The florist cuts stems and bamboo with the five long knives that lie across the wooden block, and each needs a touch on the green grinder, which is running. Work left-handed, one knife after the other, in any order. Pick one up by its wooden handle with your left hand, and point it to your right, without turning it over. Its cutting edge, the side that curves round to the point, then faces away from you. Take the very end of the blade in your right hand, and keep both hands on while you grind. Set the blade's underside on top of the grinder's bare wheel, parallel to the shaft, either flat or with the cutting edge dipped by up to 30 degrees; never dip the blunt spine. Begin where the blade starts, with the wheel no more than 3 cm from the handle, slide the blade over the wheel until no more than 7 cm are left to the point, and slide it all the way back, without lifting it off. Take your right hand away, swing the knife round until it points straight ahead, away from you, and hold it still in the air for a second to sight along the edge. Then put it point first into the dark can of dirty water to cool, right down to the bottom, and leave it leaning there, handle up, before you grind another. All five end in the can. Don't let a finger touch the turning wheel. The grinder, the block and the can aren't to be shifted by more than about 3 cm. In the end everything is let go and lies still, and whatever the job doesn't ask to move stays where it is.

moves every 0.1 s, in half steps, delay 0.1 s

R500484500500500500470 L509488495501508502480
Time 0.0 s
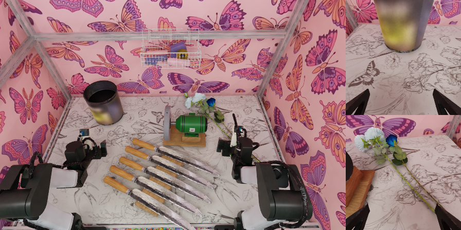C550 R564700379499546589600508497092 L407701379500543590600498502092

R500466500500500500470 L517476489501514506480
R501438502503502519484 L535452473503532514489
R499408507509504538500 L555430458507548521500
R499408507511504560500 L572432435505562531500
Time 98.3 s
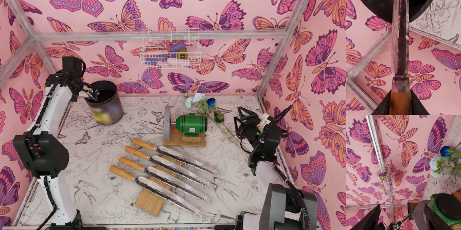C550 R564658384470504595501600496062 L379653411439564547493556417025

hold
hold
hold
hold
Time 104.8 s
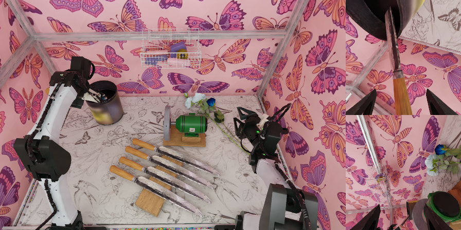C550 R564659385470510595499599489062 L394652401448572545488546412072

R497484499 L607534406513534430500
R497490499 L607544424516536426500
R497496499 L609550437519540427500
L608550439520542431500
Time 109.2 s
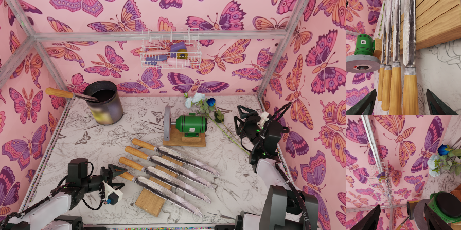C550 R564657385469509595500600491062 L449702334580547537476582448072

hold
hold
hold
hold
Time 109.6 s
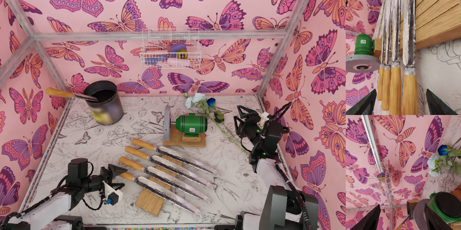C550 R564657385469509595500600491062 L449702334580547538476582448072

hold
hold
hold
hold
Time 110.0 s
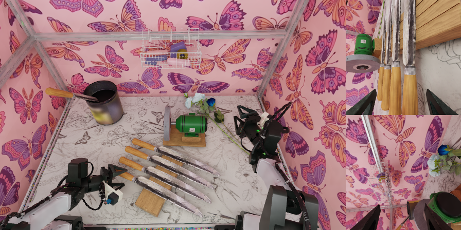C550 R564657385469509595500600491062 L449702334580547538476582448072

hold
hold
hold
hold
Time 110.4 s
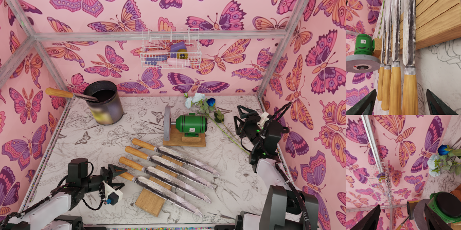C550 R564657385469509595500600491062 L449702334580547538476582448072

hold
hold
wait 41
L504502512502498499500
L508504525506496499500
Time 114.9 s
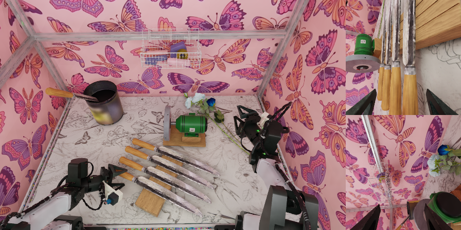C550 R564657385469509595500600491062 L449702334580547538476582448072

L511512530504494500500
L510514533504492500500
L510512533504492500500
L513506534508492498500
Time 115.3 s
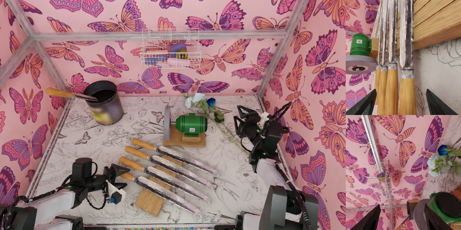C550 R564657385469509595500600491062 L451706336579548537475581447072

L515506533506494499500
L517508532505496497500
L517508527504498498500
L517508525502500499500
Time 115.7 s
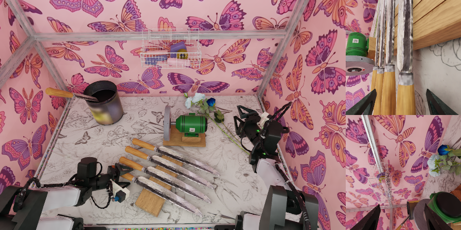C550 R564657385469509595500600491062 L454709338579549537475581447072

L512498523
L507490526507498496500
L503486523507496496500
L501488520505496497500
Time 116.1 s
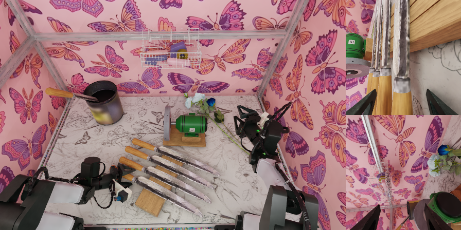C550 R564657385469509595500600491062 L456711338579550535474580446072

L500490518
L502490517
L501492515
L499494512
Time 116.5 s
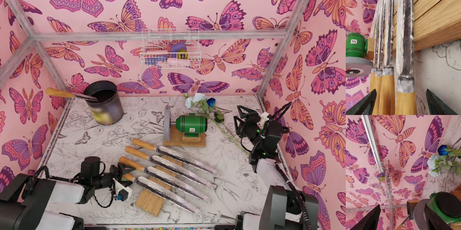C550 R564657385469509595500600491062 L456710340580548537475581447072

L500498504
hold
hold
hold
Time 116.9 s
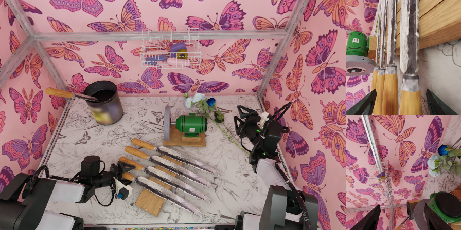C550 R564657385469509595500600491062 L456710341579548538476582448072

hold
hold
hold
hold
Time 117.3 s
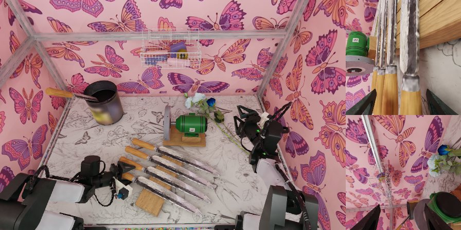C550 R564657385469509595500600491062 L456710341579548538476582448072

hold
hold
hold
hold
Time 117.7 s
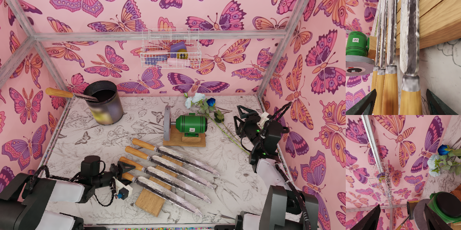C550 R564657385469509595500600491062 L456710341579548538476582448072

hold
hold
hold
hold
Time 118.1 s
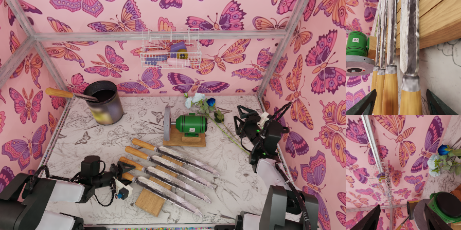C550 R564657385469509595500600491062 L456710341579548538476582448072

hold
hold
hold
hold
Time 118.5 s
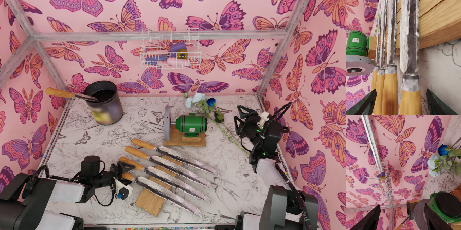C550 R564657385469509595500600491062 L456710341579548538476582448072

hold
hold
hold
hold
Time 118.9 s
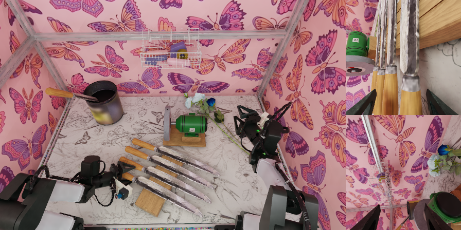C550 R564657385469509595500600491062 L456710341579548538476582448072

hold
hold
hold
hold
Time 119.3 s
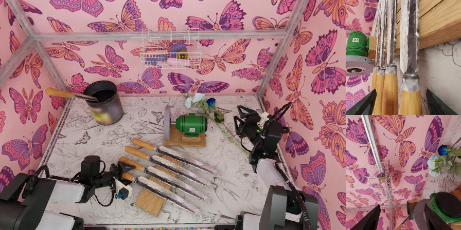C550 R564657385469509595500600491062 L456710341579548538476582448072

hold
hold
hold
hold
